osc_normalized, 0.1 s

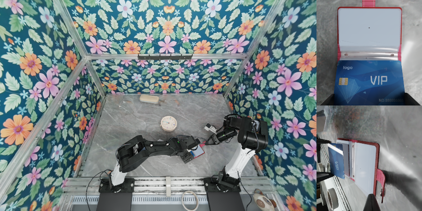R 240 -275 43, -17 76 -63, 32 -56 -76, 0. L 178 -118 48, 20 -38 -90, -90 -44 -1, 84. Camera -110 62 911, 62 0 -78, 0 -100 0

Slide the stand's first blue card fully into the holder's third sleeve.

[-0.002, 0.001, 0.000, 0.003, 0.003, -0.004, 1.00, 0.004, -0.006, -0.001, -0.005, -0.006, 0.004, -0.35]
